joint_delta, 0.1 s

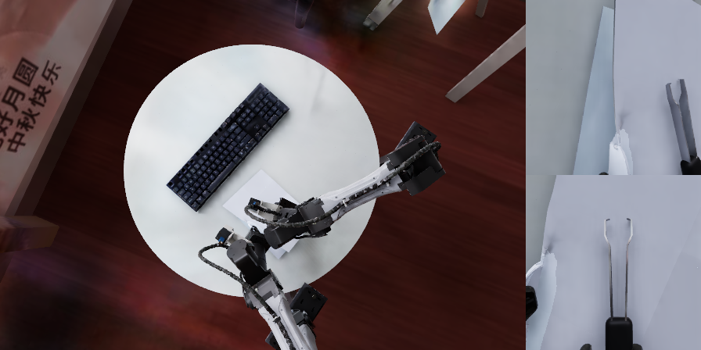R joints 64 119 85 -32 15 48, 245 104 39, 39 23 -89, 25 -96 -14, 22. L joints -20 76 29 -10 16 -32, 262 166 37, 40 -44 -80, 2 -87 49, 8. Camera 272 103 1031, 6 -9 -99, -81 -58 0

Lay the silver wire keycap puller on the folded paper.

R503501509522488503504 L499501500499507504492
